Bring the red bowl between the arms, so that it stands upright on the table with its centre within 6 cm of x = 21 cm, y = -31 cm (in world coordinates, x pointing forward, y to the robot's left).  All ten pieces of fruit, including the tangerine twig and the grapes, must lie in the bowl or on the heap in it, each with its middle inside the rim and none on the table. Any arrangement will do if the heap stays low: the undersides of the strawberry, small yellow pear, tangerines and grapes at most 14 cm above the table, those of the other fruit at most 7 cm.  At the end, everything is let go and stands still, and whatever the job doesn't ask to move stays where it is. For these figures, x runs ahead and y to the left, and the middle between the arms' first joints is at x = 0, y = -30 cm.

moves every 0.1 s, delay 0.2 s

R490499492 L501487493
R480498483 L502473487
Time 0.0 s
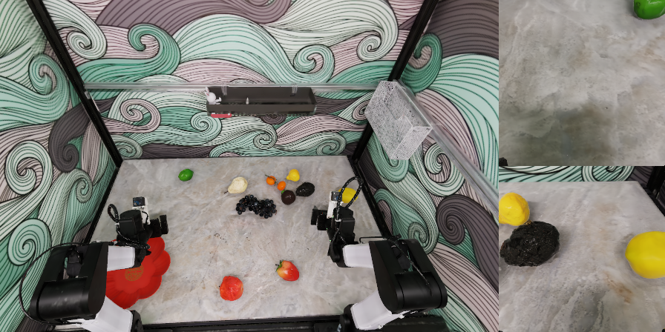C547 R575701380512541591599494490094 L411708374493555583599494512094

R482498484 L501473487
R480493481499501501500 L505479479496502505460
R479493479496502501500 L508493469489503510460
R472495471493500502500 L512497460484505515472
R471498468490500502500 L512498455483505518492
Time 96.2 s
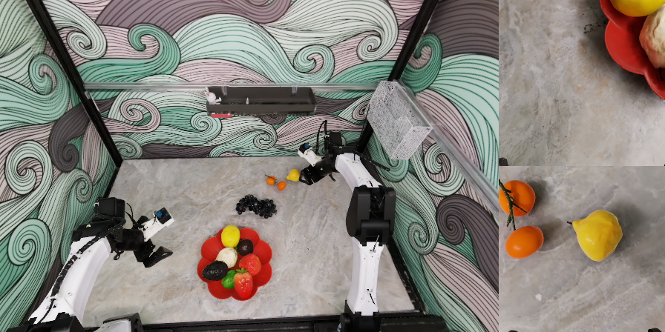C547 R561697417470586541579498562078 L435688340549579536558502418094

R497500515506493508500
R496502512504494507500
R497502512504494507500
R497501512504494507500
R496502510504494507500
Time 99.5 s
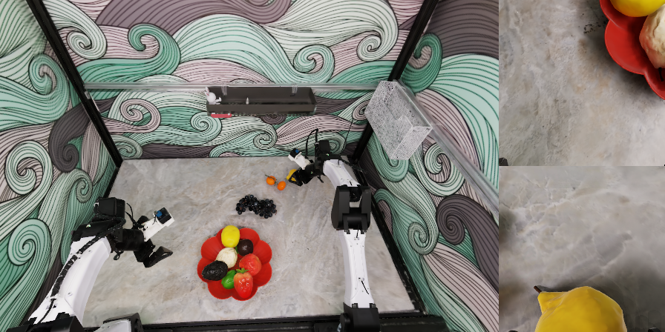C547 R554720435455579542569501572078 L435688340549579536558502418094

R499500503501501498460
R501497503501501498460
R501497502501501498460
R500497502500501498460
R500497502500501498460
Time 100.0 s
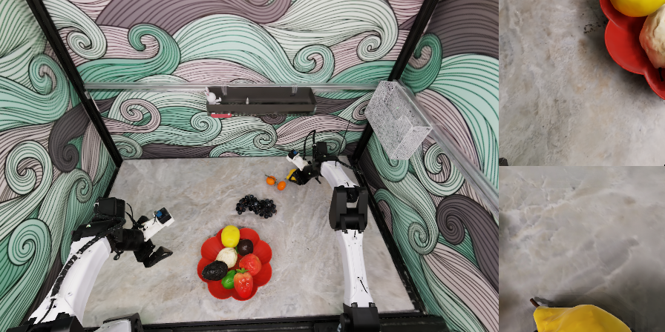C547 R553722436455579542569501572049 L435688340549579536558502418094

R501497502500501498460
R500486500
R500474499
R496458492
R491447484
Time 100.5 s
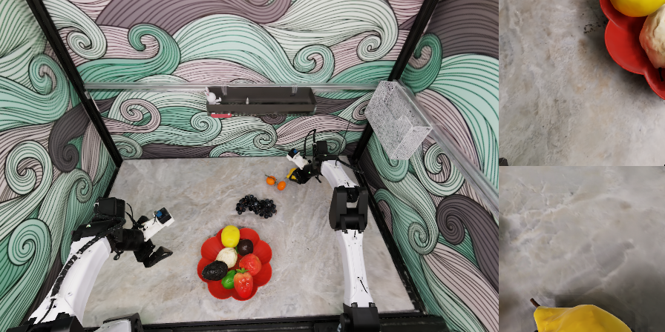C547 R553720437455579542569501572048 L435688340549579536558502418094

R486446473
R481440468
R484452477
R490468488503501498490
R498486496
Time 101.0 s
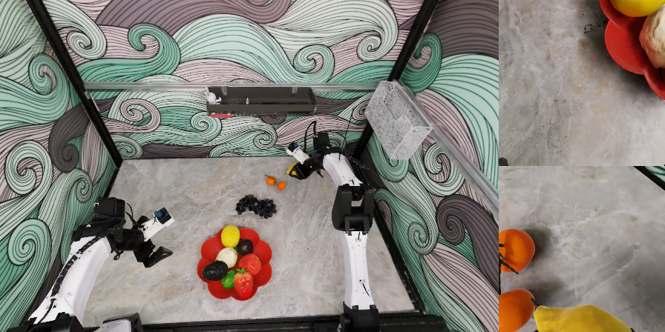C547 R550705430456580541569502572048 L435688340549579536558502418094

R501498497
R501496498
R501493500
R500492500
R499489501
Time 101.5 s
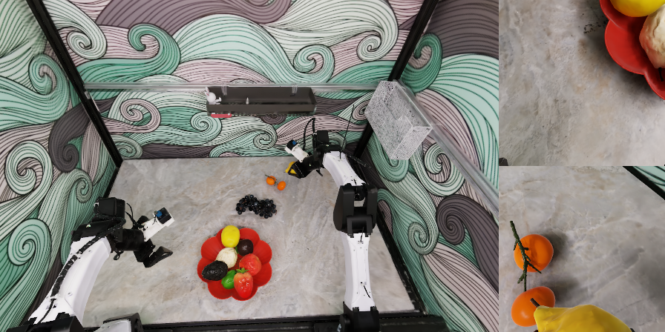C547 R548702428457580541570501572048 L435688340549579536558502418094

R498490500
R498492500
R499496500
hold
R500503500
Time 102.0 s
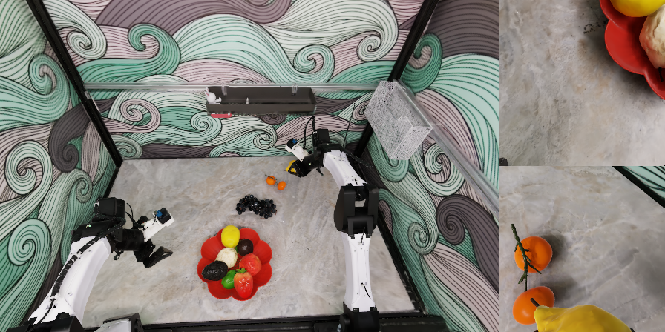C547 R548699428458580543570499571048 L435688340549579536558502418094

R500503500
R500503500
R500503500
R500503500
R500503500
R500503500
R500503500
R500503500
R500503500
R500502500
R500502500
R500502500
R491500491
R482498481
R473493472498499499490
R468478473501498498490
R468467477505498498490
